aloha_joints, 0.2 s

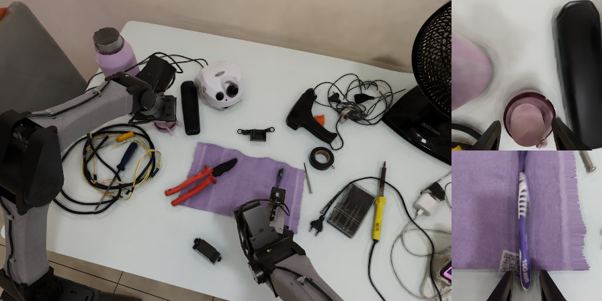R joints 41 91 44 -21 23 35, 280 -141 25, 51 -5 -86, 1 -100 7, 30. L joints -13 126 101 -42 -11 -28, 510 229 47, 40 11 -91, 29 -96 1, 57. Camera 83 -87 772, 45 13 -89, 28 -96 0
[-0.228, 2.208, 1.768, -0.738, -0.189, -0.493, 0.62, 0.721, 1.585, 0.772, -0.358, 0.397, 0.609, 0.32]

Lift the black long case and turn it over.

[-0.228, 2.201, 1.797, -0.781, -0.184, -0.493, 0.63, 0.724, 1.561, 0.790, -0.400, 0.398, 0.612, 0.71]
